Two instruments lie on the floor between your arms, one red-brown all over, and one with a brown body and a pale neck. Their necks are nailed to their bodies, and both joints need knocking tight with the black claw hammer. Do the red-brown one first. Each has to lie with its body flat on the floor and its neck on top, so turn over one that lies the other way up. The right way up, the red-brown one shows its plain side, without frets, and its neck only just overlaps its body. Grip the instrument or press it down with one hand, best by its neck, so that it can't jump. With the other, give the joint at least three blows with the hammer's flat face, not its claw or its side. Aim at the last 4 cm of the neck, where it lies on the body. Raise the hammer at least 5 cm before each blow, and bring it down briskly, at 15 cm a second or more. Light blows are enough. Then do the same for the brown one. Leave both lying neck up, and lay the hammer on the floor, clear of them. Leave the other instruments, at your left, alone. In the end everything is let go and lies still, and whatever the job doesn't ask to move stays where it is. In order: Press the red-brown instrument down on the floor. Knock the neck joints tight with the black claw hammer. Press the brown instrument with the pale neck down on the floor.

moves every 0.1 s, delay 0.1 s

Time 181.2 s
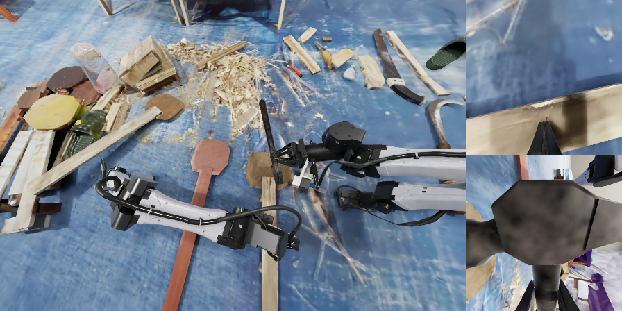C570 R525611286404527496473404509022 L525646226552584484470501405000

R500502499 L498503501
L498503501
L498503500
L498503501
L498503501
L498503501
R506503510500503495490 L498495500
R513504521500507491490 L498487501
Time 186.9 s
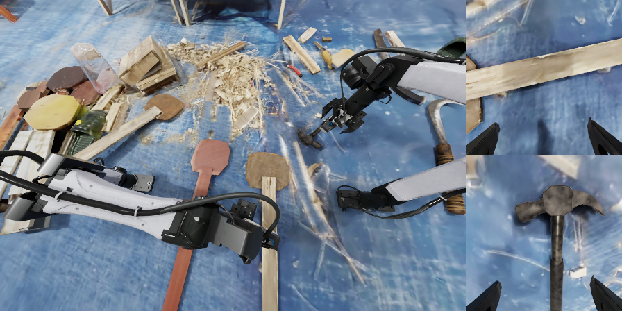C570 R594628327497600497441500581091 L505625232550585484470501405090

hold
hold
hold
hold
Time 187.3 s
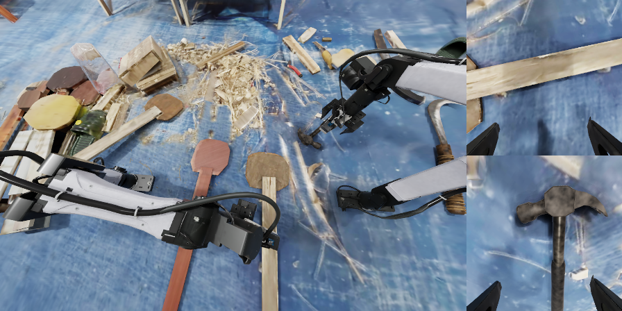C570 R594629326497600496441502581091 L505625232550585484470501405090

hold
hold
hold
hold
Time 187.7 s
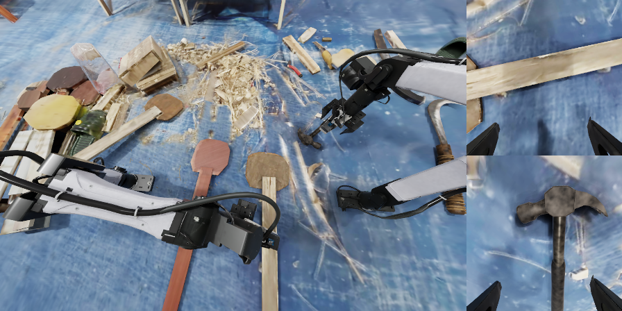C570 R594629326498600496441502581091 L505625232550585484470501405090

hold
hold
hold
hold
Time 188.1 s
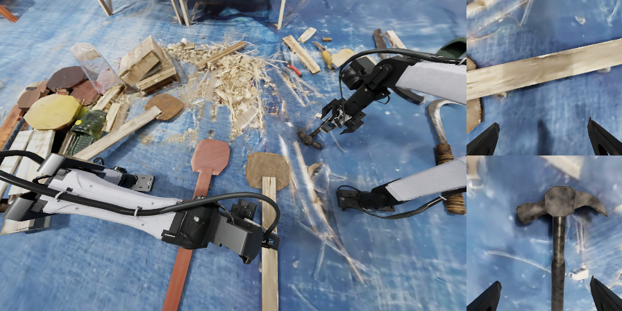C570 R594629326498600496441502580091 L505625232550585484470501405090

hold
hold
hold
hold
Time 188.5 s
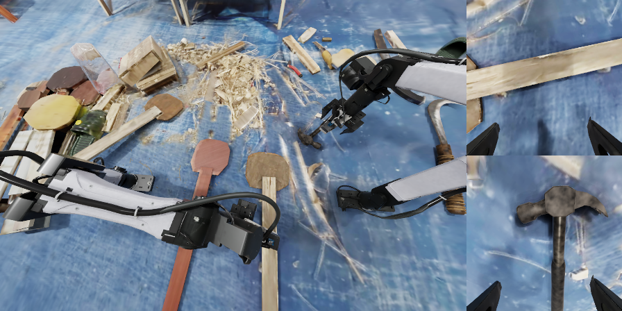C570 R594629326498600496441502580091 L505625232550585484470501405090

done
